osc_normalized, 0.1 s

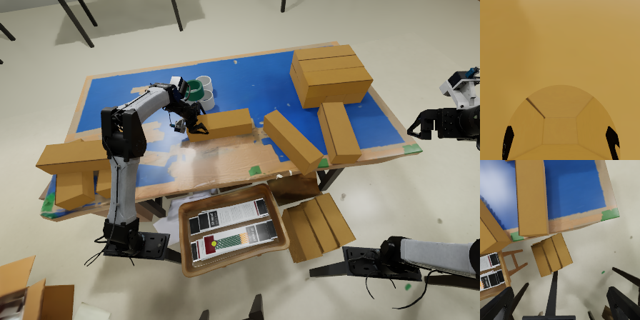R 278 -442 308, 47 -1 -88, -1 -100 1, 95. L 511 235 53, 13 -56 -82, 97 23 0, 93. Camera -82 1 720, 52 8 -85, 7 -100 -5

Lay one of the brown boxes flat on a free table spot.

[0.000, 0.000, 0.000, 0.000, 0.000, 0.000, -1.00, 0.012, 0.000, 0.106, -0.007, -0.054, 0.000, -1.00]
